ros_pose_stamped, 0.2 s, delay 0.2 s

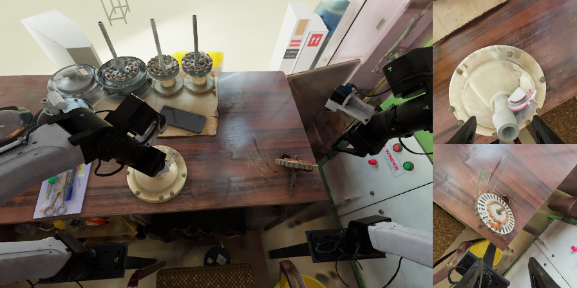R 215 -303 230, 25 21 -95, 63 -77 -1, 52. L 233 182 123, 23 -16 -96, -50 -87 3, 64. Camera -26 36 652, 50 -6 -86, -6 -100 4
right_pose: {position: {x: 0.2154, y: -0.3029, z: 0.2303}, orientation: {x: -0.929, y: -0.332, z: -0.154, w: 0.058}}
right_gripper: {position: 0.0518}
left_pose: {position: {x: 0.2325, y: 0.1817, z: 0.1232}, orientation: {x: 0.957, y: -0.254, z: 0.131, w: 0.049}}
left_gripper: {position: 0.0636}

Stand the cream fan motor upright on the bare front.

right_pose: {position: {x: 0.2153, y: -0.3029, z: 0.2302}, orientation: {x: -0.929, y: -0.332, z: -0.154, w: 0.058}}
right_gripper: {position: 0.0519}
left_pose: {position: {x: 0.2307, y: 0.1918, z: 0.1457}, orientation: {x: 0.956, y: -0.248, z: 0.154, w: 0.035}}
left_gripper: {position: 0.0640}
